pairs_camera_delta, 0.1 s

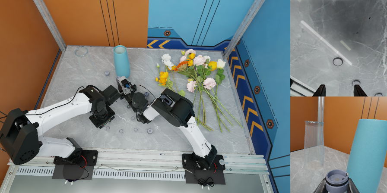R -135 -86 873, -55 -79 27, 83 -52 20, 25. L -194 131 809, -2 52 86, 73 -58 36, 37. Camera 837, 2 -51 -86

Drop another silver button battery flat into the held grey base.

R: position x=-2 y=+2 z=-1 rotation rx=+0.0 ry=-0.1 rz=-0.2 grip=-25 | L: position x=-1 y=+10 z=+11 rotation rx=+1.1 ry=-0.6 rz=-0.6 grip=+1
